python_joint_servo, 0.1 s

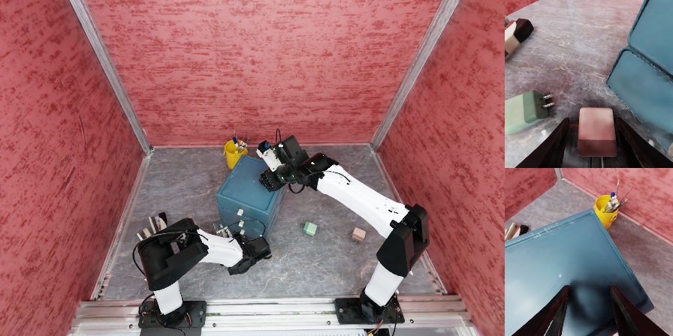R joints 40 100 95 -44 -1 0, 365 -3 235, 50 41 -76, 64 -77 1, 54. L joints -60 100 40 -29 -50 -90, 232 160 17, 67 38 -64, 50 -87 1, 60. Camera -141 57 880, 65 -1 -76, -2 -100 0
right.servo_j([0.690, 1.750, 1.665, -0.773, -0.015, -0.002])
right.gripper.move(0.054)
left.servo_j([-1.046, 1.751, 0.698, -0.506, -0.876, -1.575])
left.gripper.move(0.060)

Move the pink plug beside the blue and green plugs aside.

right.servo_j([0.690, 1.779, 1.651, -0.826, -0.012, 0.005])
left.servo_j([-1.046, 1.752, 0.698, -0.505, -0.877, -1.575])
left.gripper.move(0.020)
